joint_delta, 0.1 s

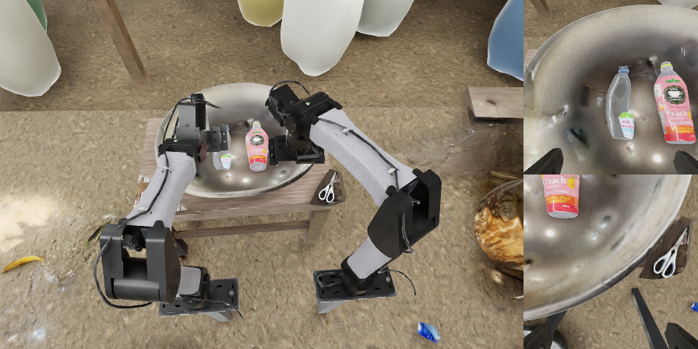R joints 29 90 88 -74 8 31, 291 -71 749, 25 -1 -97, -5 -100 0, 87. L joints -9 79 61 -24 -4 -5, 399 165 749, 74 -2 -67, -4 -100 -1, 86. Camera -135 32 1394, 52 -2 -86, -8 -100 -2

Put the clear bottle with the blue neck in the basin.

R500500500500500500501 L498478495457499499501
